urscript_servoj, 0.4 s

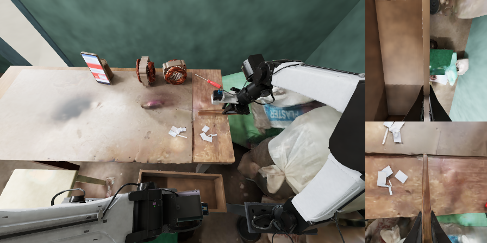R joints 12 115 83 -51 -24 -80, 377 -160 49, 2 42 -91, 100 4 4, 17. L joints -83 89 48 -43 6 5, 16 46 23, -8 -11 -99, -100 -1 8, 8. Camera 53 9 563, 46 1 -89, 2 -100 0
servoj([0.2079, 2.0085, 1.4495, -0.8928, -0.4146, -1.3920]) # right
rq_move(210) # right
servoj([-1.4522, 1.5509, 0.8350, -0.7575, 0.0971, 0.0955]) # left
rq_move(233) # left

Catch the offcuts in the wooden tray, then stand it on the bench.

rq_move(255) # right
servoj([-1.4411, 1.6729, 0.7400, -0.3624, 0.0504, 0.1138]) # left
rq_move(255) # left
